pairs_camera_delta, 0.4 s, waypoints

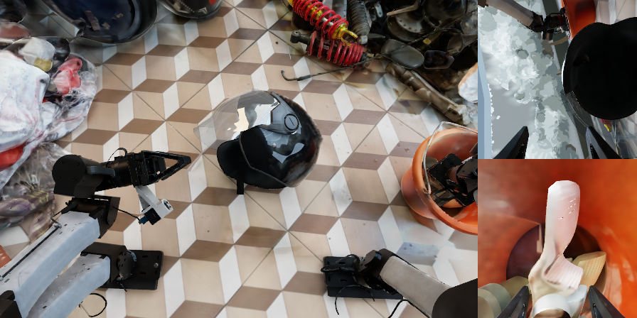R 530 55 638, 47 12 87, 54 75 -39, 60. L -117 4 524, 98 -20 1, -1 -1 100, 60. Camera 731, -2 -32 -95

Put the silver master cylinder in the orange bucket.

R: position x=-2 y=+0 z=-1 rotation rx=-0.1 ry=-0.4 rz=-0.3 grip=+14 | L: position x=+0 y=+0 z=+0 rotation rx=-0.3 ry=+0.0 rz=+0.1
